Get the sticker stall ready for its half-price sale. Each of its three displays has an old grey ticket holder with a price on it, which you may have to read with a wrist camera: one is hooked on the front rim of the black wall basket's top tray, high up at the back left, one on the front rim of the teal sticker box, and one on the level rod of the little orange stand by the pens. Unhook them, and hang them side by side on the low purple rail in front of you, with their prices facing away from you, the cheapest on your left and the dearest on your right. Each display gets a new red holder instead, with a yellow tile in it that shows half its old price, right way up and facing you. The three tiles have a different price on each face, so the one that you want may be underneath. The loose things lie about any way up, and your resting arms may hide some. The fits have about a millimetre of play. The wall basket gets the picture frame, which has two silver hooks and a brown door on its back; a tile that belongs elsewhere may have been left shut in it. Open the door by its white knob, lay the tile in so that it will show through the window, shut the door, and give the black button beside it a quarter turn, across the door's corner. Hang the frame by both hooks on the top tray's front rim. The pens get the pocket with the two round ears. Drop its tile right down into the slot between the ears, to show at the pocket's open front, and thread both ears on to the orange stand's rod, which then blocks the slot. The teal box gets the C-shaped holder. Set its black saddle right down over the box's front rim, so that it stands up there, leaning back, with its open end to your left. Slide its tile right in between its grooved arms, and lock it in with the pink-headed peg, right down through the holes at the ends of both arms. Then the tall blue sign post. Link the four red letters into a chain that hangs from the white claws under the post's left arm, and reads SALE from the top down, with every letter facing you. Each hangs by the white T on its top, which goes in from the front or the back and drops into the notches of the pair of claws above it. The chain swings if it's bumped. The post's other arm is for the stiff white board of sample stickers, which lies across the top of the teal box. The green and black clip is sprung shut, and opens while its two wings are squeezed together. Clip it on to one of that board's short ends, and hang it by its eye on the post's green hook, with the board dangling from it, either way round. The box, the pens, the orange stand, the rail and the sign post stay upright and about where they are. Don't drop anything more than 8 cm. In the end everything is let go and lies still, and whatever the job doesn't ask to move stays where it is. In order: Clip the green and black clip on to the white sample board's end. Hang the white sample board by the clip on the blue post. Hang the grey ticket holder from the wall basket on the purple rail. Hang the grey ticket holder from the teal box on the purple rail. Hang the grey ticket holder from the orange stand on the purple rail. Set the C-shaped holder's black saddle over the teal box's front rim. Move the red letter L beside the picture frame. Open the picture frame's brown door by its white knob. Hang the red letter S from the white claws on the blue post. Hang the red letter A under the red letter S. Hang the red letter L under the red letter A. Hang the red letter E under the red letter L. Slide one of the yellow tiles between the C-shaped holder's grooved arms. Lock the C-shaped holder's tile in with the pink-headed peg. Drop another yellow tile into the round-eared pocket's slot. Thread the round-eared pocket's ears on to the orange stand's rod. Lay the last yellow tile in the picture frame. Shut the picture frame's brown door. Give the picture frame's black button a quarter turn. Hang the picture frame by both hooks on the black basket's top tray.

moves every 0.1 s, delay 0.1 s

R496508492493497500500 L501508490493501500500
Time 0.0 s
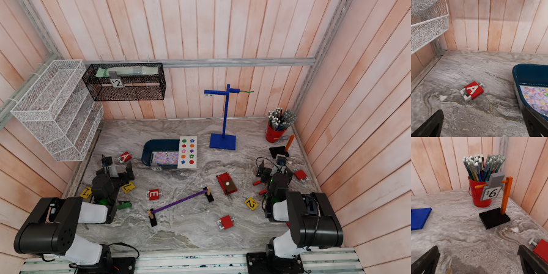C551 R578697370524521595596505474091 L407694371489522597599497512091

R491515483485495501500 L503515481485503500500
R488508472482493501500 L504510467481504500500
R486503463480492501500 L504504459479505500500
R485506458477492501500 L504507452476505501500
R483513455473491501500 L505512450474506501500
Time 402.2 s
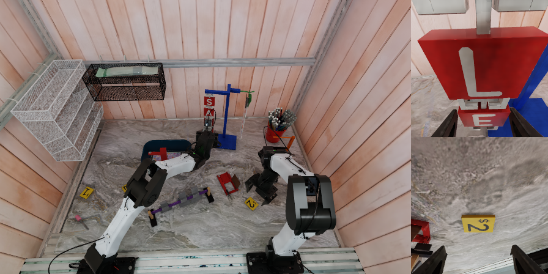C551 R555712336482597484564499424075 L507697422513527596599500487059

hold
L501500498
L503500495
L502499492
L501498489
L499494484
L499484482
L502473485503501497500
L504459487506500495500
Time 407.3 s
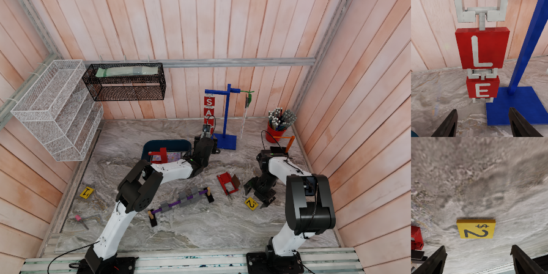C551 R554716335482597484565499424075 L505694411513527596599500487059

R496514500
R497513500
R497514499
R497515499
R496513498
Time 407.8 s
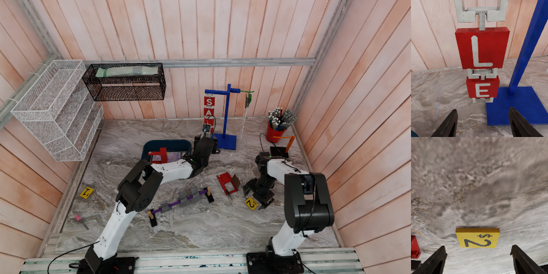C551 R553720335482597485564500424075 L505694411513527596599500487059

R497510499
R497507499
R498506499
R498506498
R498506498
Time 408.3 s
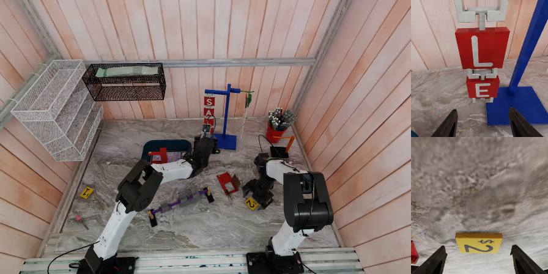C551 R553721335482597485564500423075 L505694411513527596599500487059

R498505498
R499503499
hold
hold
hold
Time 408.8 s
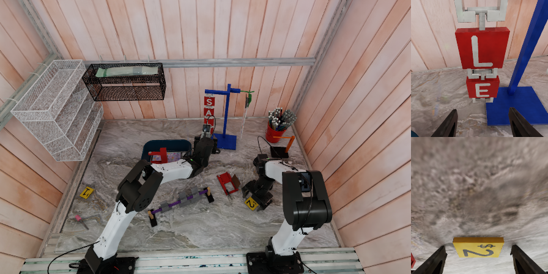C551 R552723335482597484564499423075 L505694411513527596599500487059

R500500500500499500469
R500500500500499500469
R500500500500499500483
R500500500500499500495
R500500500500499500495
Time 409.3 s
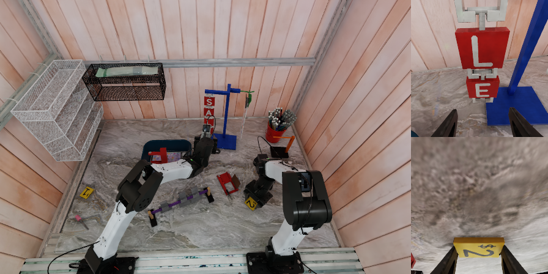C551 R552723335482597484564499424049 L505694411513527596599500487059

R500500500500499500495
R500500500500499500505
hold
R503482502
R505465503500500500500
R505466504
R504474503
R504485497
R504491496
